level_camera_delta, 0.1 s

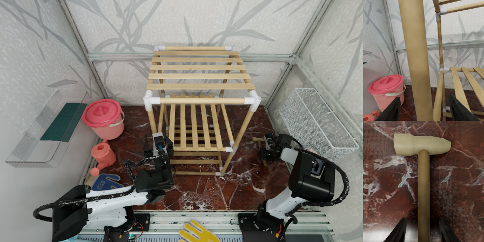R 479 872 461, 1 87 49, 100 2 -5, 43. L -99 541 364, -27 -15 95, 96 6 28, 61. Camera 893, 0 78 63, 100 -1 0

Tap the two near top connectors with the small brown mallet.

R502513502503500498499 L497489509502498495499
